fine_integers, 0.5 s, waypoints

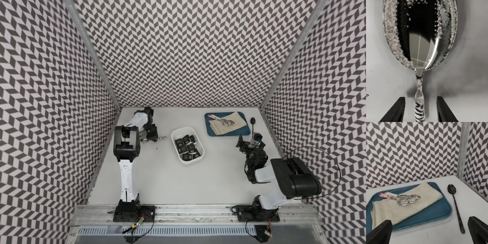R 367 -321 140, 98 -16 -8, -17 -98 -8, 92. L 442 253 19, 2 -17 -99, 98 21 -1, 40. Camera -113 61 881, 63 0 -78, 0 -100 0
36744,-32131,14042,22521,-2673,20897,9180,44173,25343,1856,18878,23485,-1770,3986

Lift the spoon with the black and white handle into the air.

36745,-32130,14046,22520,-2674,20898,9180,44147,25175,1657,18900,23460,-1766,3504
